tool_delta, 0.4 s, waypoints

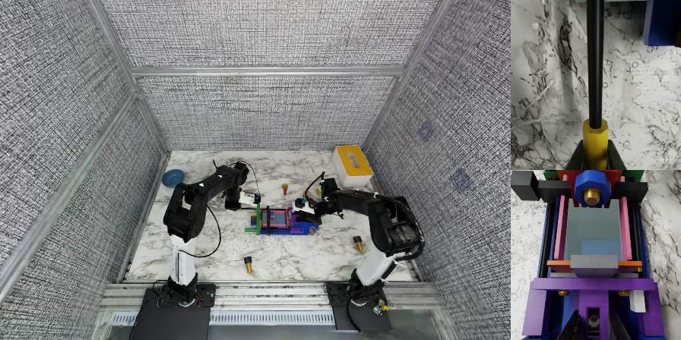R 180 845 430, -73 68 2, 2 -1 100, 22. L -101 850 482, -1 100 0, -3 0 -100, 16. Camera 897, -1 77 64, 100 1 0

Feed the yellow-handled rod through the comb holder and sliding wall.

R500500500500500500478 L496499498501497498484
